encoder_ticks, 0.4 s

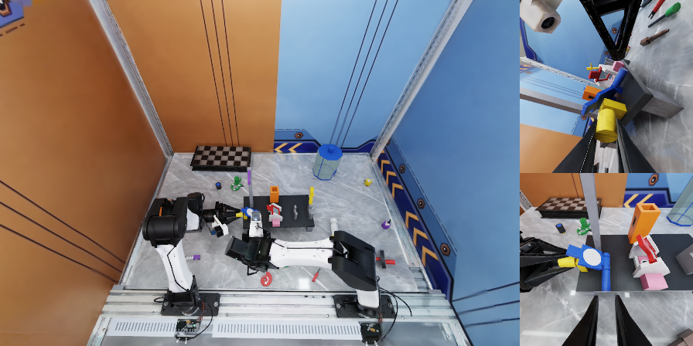R joints 75 114 77 -29 53 61, 245 75 104, 85 2 -53, 3 -100 0, 21. L joints 3 114 38 39 86 105, 322 157 86, 12 -99 -3, -37 -1 -93, 24. Camera -131 52 897, 64 1 -77, 1 -100 -1
2897,3341,2923,1723,2655,2738,21,2082,3347,2478,2494,3028,3244,24

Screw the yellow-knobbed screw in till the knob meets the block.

2897,3341,2923,1723,2655,2738,21,2078,3347,2482,2476,3035,3354,17
